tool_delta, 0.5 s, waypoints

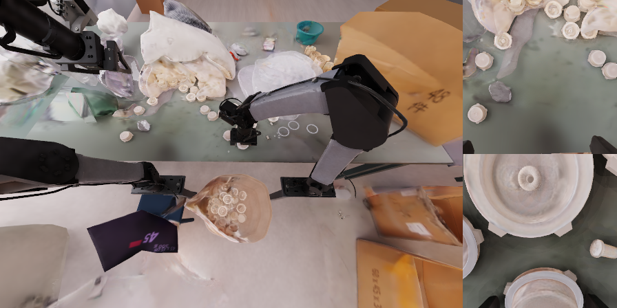R 50 549 291, 2 99 10, 100 -2 -2, 67. L -350 245 372, 1 87 49, 100 0 -1, 92. Camera 565, -1 92 39, 100 1 0

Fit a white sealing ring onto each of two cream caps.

R510500410501501500501 L500500500
